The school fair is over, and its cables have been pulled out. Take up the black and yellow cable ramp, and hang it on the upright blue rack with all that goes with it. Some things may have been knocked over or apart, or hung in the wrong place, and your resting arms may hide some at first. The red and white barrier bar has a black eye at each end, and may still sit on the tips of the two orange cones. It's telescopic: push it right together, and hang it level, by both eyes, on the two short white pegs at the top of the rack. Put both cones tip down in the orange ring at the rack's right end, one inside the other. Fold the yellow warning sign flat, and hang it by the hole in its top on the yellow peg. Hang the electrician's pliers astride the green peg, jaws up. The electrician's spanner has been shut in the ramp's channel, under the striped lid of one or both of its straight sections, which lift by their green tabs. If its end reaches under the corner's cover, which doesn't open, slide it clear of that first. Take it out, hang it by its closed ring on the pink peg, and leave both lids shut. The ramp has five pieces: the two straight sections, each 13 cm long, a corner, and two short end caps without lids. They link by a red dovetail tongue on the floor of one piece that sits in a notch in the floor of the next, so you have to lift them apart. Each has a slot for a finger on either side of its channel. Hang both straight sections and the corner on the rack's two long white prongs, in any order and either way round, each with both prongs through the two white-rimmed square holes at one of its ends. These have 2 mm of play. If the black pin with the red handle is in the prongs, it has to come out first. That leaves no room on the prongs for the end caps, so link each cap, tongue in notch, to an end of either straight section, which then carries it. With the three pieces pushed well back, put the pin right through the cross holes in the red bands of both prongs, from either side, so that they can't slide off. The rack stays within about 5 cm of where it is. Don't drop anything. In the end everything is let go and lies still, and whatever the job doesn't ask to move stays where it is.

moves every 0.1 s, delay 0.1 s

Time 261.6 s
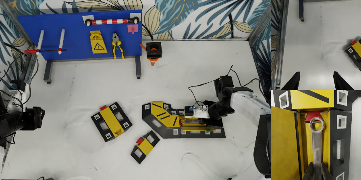C561 R562711326471596500504501600014 L409663319501582557600500498058

R505499500500500497490
R505499500500500497490
R505499500499500497490
R505499500499499497490
R505499500499500497490
R505499500500500497490
R504499500500500497490
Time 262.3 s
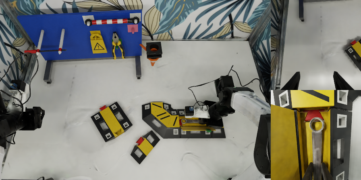C561 R562711326472596500503501600014 L409663319501582557600500498058

R504499500
R504499500
R503500500
R502500500
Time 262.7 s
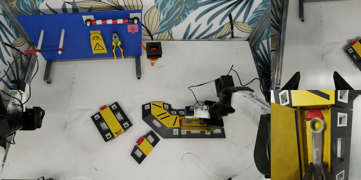C561 R563711326473596500503501600014 L409663319501582557600500498058

hold
hold
hold
hold
hold
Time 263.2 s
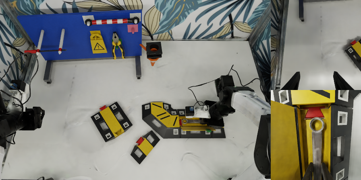C561 R563711326474596500503501600014 L409663319501582557600500498058

hold
R500492494497500500490
R500483488494500500490
R499472482491500500490
R495464478490500503490
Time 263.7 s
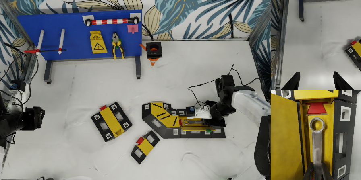C561 R566709323480598495503506600014 L409663319501582557600500498058

R494451495497505503490
R494441511505509502490
R484434541523518496490
R474431566539524492490
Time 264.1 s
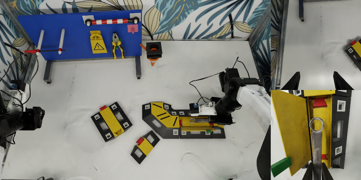C561 R570695326489599500510501599014 L409663319501582557600500498058

R450438567547525494490
R436445566552524499490
R429450559554524508490
R429453554555524516490
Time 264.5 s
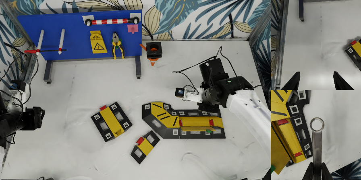C561 R554681340507590542521457588014 L409663319501582557600500498058

R433451550554524525490
R433445549555523531490
R434442546554520538490
R435443543553518543490
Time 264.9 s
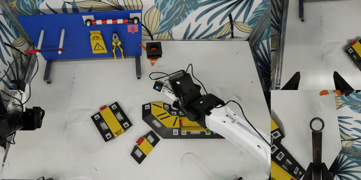C561 R537674349511564576540427555014 L409663319501582557600500498058

R438451538549515546490
R441454533546513549490
R444455529543510552490
R446454527542508554490
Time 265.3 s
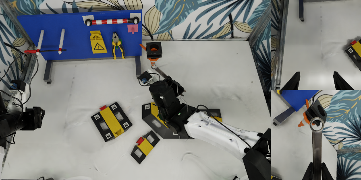C561 R522671358511534593566428519014 L409663319501582557600500498058

R449457525539506555490
R449458524537504556490
R447456525535501557490
R446457524534499557490
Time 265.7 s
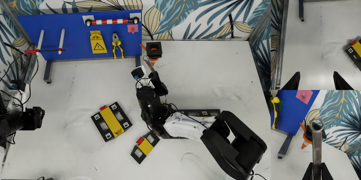C561 R510672366514512598588453493014 L409663319501582557600500498058

R447463524529495549490
R449471525524492540490
R460477526518491529490
R469481528515491521490
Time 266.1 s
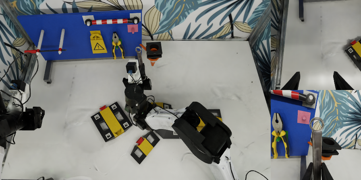C561 R498671375516499599597485484014 L409663319501582557600500498058

R477485529512491516490
R481488531511491512490
R485489531510491511490
R485489529510491510490
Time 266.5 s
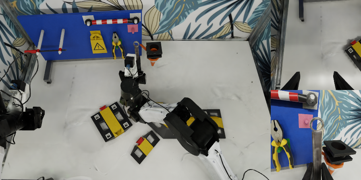C561 R498672384520496598598492480014 L409663319501582557600500498058

R481487518509489508490
R479486510509488507490
R478485504508488506490
R478484503508488507490
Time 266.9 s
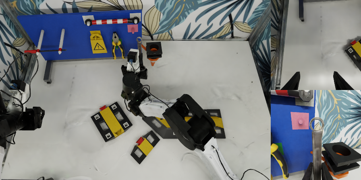C561 R499673388522495598597494478014 L409663319501582557600500498058

R478483502508488507490
R478484502508488507490
R480485502508489506490
R483487500507490505490
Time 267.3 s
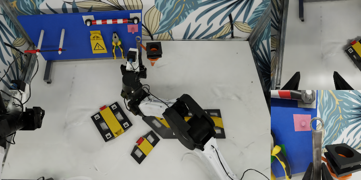C561 R497672389518493598598497481014 L409663319501582557600500498058

R487490499505492503490
R490492499504494502490
R494495499502497501490
R497497499
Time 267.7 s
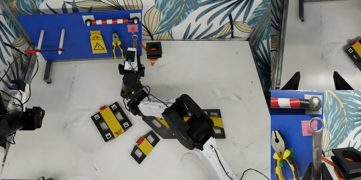C561 R494670389512489599599501488014 L409663319501582557600500498058

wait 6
R501501500
hold
hold
R501502500
R501504503
R500507506498500499490
R499508508
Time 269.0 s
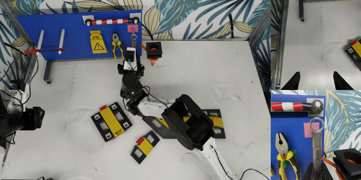C561 R493669389512489599599502488014 L409663319501582557600500498058

R499511509
R500511509
R500511509
R500511509
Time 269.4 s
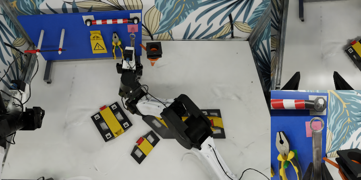C561 R492670391512490599599501488014 L409663319501582557600500498058

R501509510498500500490
R502509511
R502509511
R502510511
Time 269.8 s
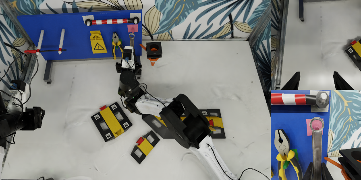C561 R491671393512490599599501488014 L409663319501582557600500498058

R502510510
R502510510
R501508510
R501506508
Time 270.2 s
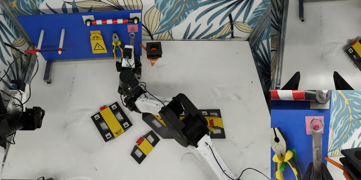C561 R491673395513491599599501487014 L409663319501582557600500498058

R501505506
R501505504
R501505504
R501505504
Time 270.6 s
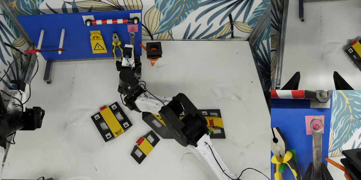C561 R491673395513491599599501487014 L409663319501582557600500498058

R502504503
R501503502
hold
hold
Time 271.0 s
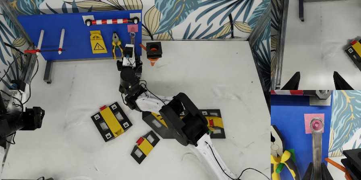C561 R492674396512491599599501488014 L409663319501582557600500498058

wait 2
R501500500500501500490
R503499501501502499490
R503499501
R504498501502503499490
R504497502502503499490
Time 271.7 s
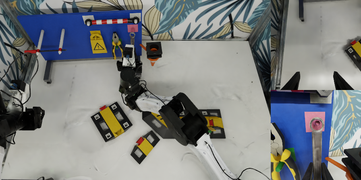C561 R492675397512492599599500488014 L409663319501582557600500498058

R505496502502503500490
R505495502502503500490
R505494501502503500490
R505494501502503500490
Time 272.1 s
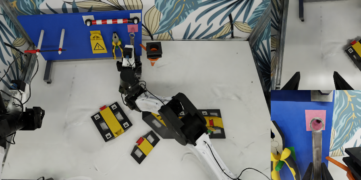C561 R491675397512491599599500488014 L409663319501582557600500498058

R505494501
R505495501
R505495501
R504497500
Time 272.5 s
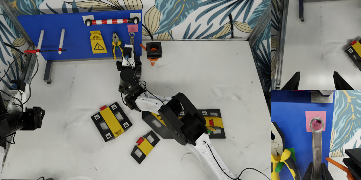C561 R492675397512490599599499488014 L409663319501582557600500498058

R503498500
hold
hold
hold
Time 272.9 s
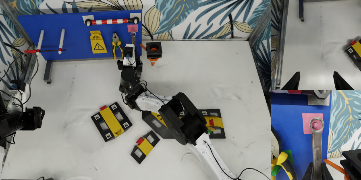C561 R493674397514489598599500486014 L409663319501582557600500498058

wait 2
R498501501499499500490
R498502503
R498502504
R499503505
